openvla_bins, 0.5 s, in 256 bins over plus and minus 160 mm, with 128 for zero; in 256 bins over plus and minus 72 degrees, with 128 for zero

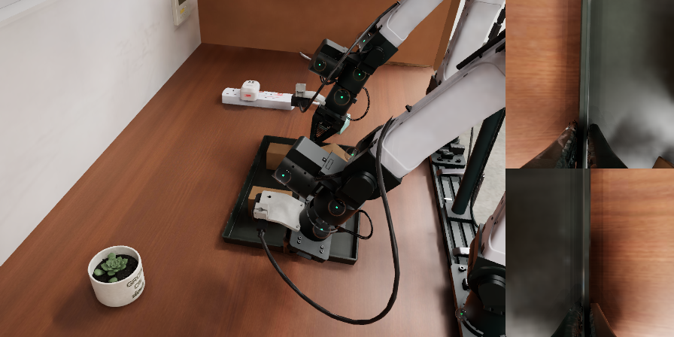R 144 -65 1034, -45 79 42, 23 -35 91, 5. L 66 135 757, -34 54 77, 24 -74 63, 6. Camera 571, 0 -81 -58

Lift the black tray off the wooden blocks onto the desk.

125 127 126 126 128 128 79 126 124 130 130 129 128 79
